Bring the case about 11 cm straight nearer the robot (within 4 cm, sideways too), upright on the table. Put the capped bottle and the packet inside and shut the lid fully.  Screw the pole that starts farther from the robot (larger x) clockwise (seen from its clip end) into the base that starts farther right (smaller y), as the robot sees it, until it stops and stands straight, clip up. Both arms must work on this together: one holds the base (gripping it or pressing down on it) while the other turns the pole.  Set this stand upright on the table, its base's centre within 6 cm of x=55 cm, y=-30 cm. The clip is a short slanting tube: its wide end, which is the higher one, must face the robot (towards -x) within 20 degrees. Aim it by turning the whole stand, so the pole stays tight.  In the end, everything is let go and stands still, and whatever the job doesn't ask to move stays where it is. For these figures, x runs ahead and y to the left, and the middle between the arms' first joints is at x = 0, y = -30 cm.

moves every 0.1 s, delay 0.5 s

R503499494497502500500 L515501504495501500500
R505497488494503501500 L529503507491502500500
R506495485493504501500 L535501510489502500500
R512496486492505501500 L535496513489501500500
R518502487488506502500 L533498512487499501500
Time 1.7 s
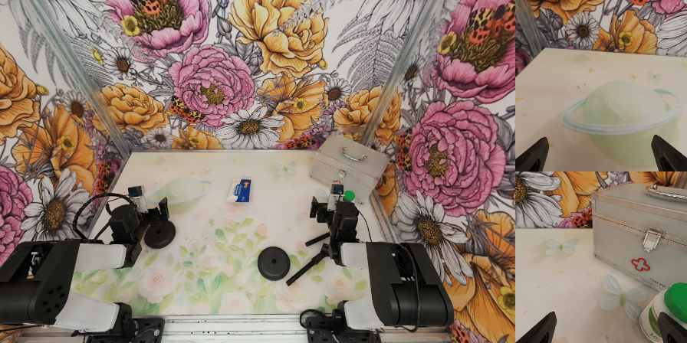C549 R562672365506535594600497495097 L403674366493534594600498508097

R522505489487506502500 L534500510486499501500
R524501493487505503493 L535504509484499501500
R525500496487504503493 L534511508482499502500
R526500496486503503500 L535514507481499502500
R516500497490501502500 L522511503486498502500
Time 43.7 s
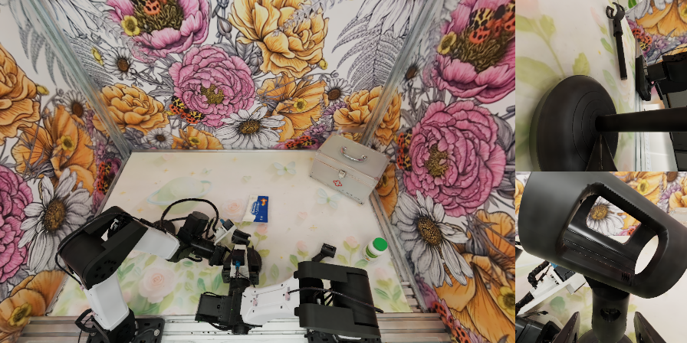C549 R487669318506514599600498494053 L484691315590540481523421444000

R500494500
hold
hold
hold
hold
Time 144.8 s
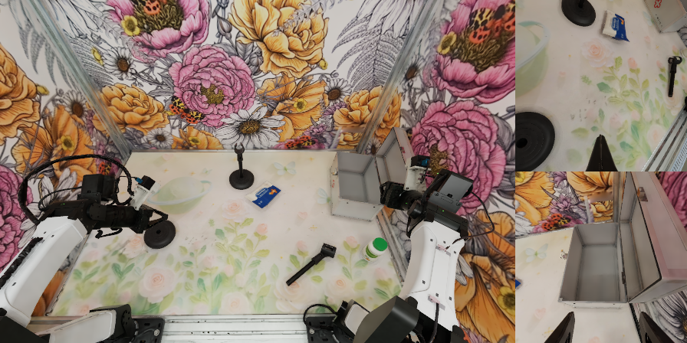C549 R595636350512560579598507480066 L429652335562569537575461447000

R478513503494510501500
R483516503494512501505
R482518505493513501505
R474520508492512502500
R480515506494510501500
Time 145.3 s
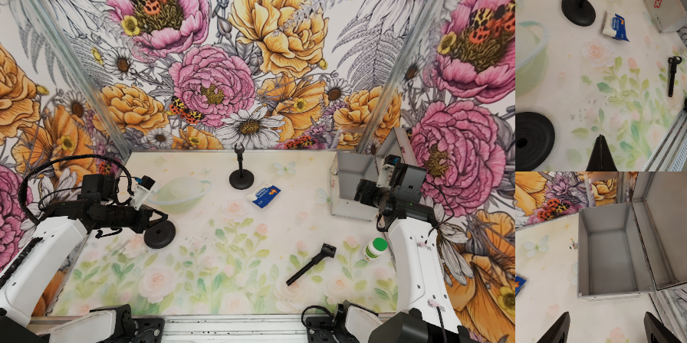C549 R581642353515568572596508473071 L429652335562569537575461447000

R483510507495511501506
R482504510497512500506
R473506514497511501500
R480505510497510500500
R482506509497511500505
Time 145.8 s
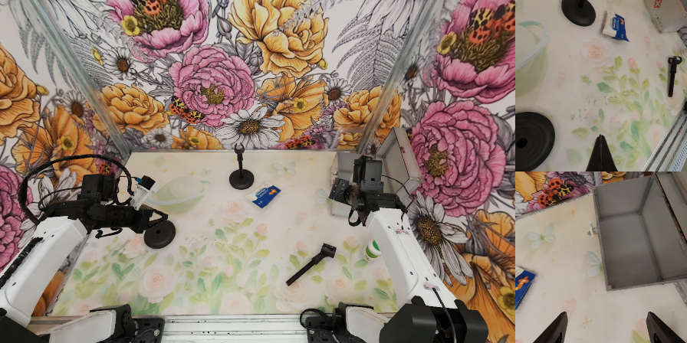C549 R567651356516576563594508466076 L429652335562569537575461447000

R480505510497511500505
R472508513496511500500
R479506510497509500500
R481507509496510500505
R480507509496510500505
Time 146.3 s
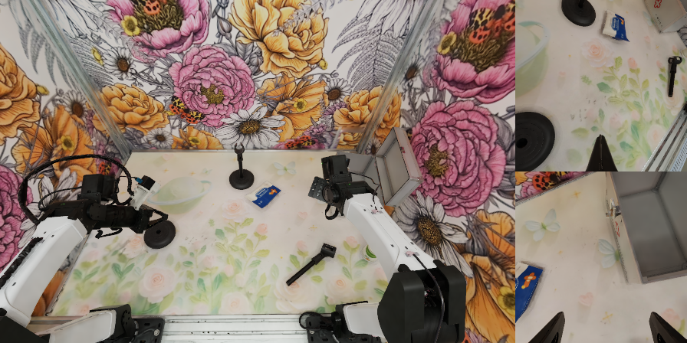C549 R557657360519581556591507458084 L429652335562569537575461447000

R472509513495510500500
R477508508496508499500
R479510507495509499506
R480510508495509499506
R473512512495509499500
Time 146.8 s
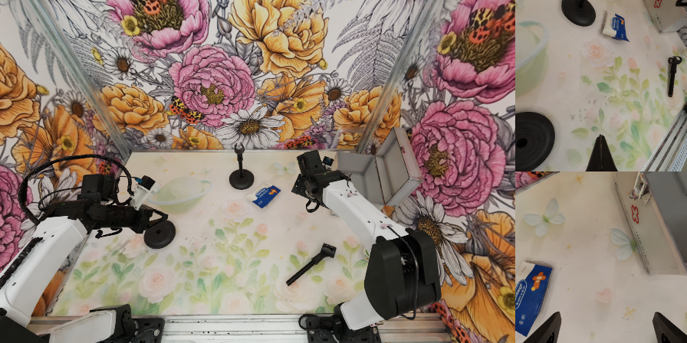C549 R545662365521585549587507451090 L429652335562569537575461447000

R479510507495507498500
R479511505494508498500
R478510507494509498500
R472513510494509499500
R480513505494507498500
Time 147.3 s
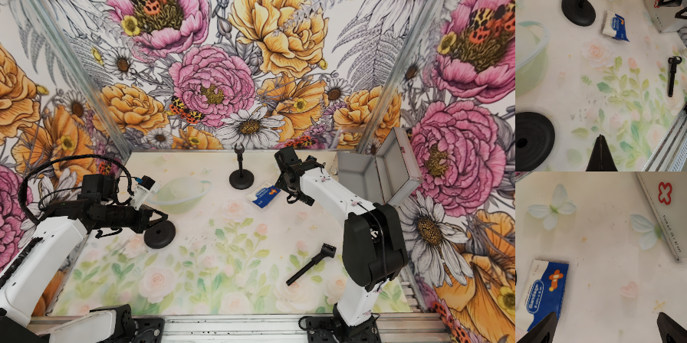C549 R531668371520588542584507446096 L429652335562569537575461447000

R481514502493507498500
R482512502493507498500
R479511504493506499500
R481513500492505499500
R487512496492504498500
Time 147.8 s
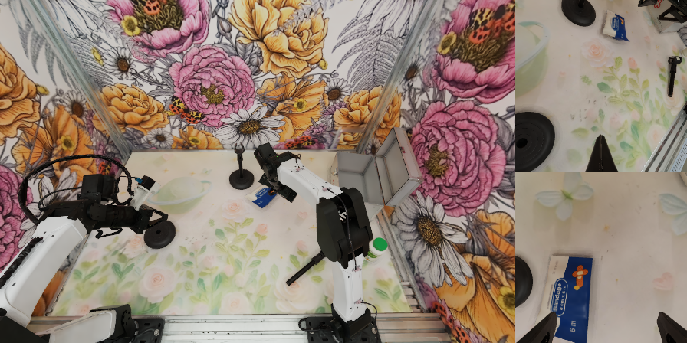C549 R518674377521591536580506440096 L429652335562569537575461447000

R492509495493504498500
R495507495494503497500
R496506495495503497500
R496506496495502497500
R497507495495502497500
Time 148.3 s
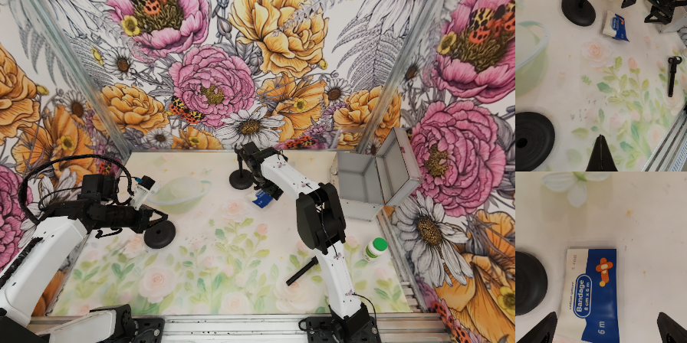C549 R509678381520593530576505435096 L429652335562569537575461447000

R497507496495502497500
R497507495495501497500
R499505495495501497500
R502504493495501496500
R504503493496501496500
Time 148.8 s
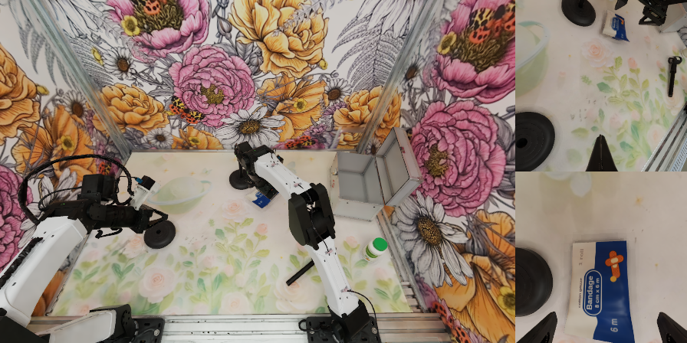C549 R505680383520594527574504433096 L429652335562569537575461447000

R505503492496500496500
R505503493497500496500
R504503493497500496500
R504503494497500497500
R503502497498500497500
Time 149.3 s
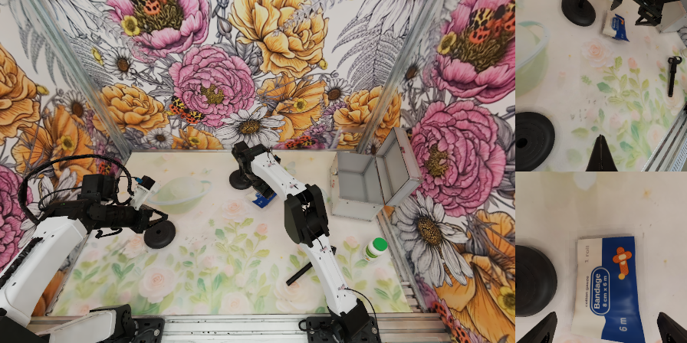C549 R503681383520595525573503432096 L429652335562569537575461447000

R503501499
R502499501
R502498501
R502498502
R501498502
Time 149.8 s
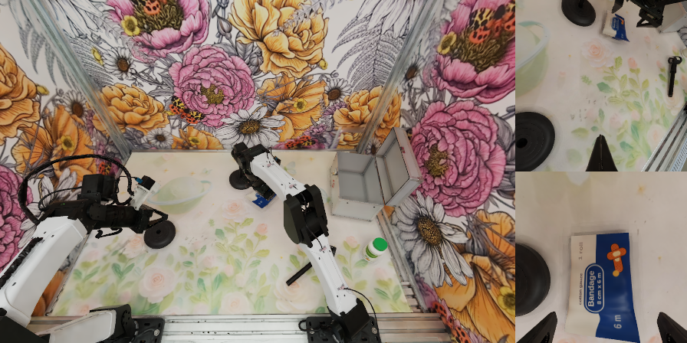C549 R504682381522595522573499432096 L429652335562569537575461447000

R500498501
hold
hold
hold
R502511509504500497500
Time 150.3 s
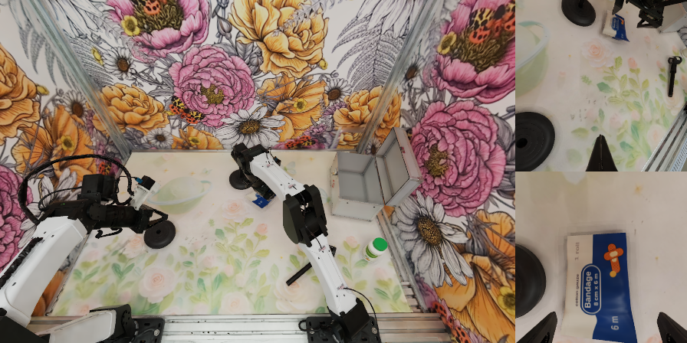C549 R504682381523595522573498432096 L429652335562569537575461447000

R504524518508500494500
R504525518507500494500
R503533512504500496500
R501534506502500498500
R500531503
R499527504
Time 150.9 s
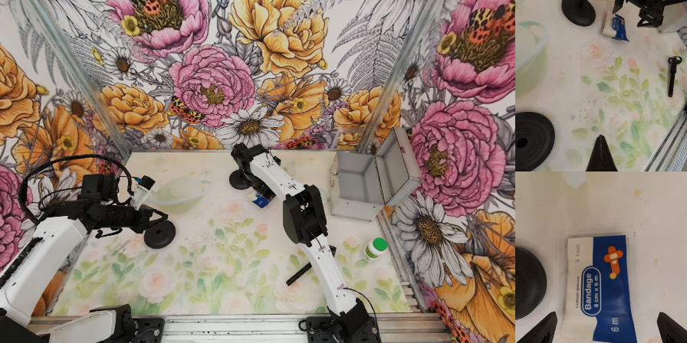C549 R505682383525594525573499431096 L429652335562569537575461447000

R498519504
R499514502
R500511501
R501509499
R501509498499499499495
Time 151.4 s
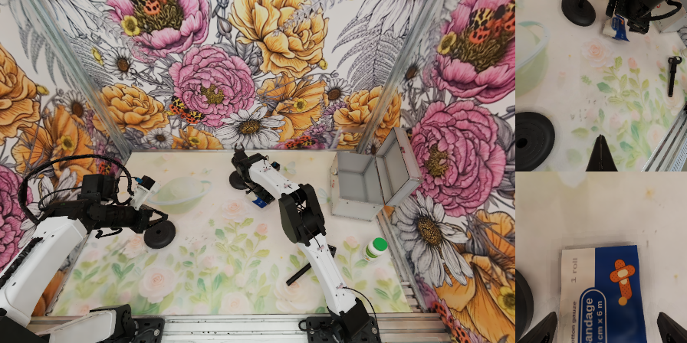C549 R506693385528592527572498431096 L429652335562569537575461447000

R501509498499499499495
R501507498499499499490
R500505499500499499490
R500504499499499499490
R501503499499500500490
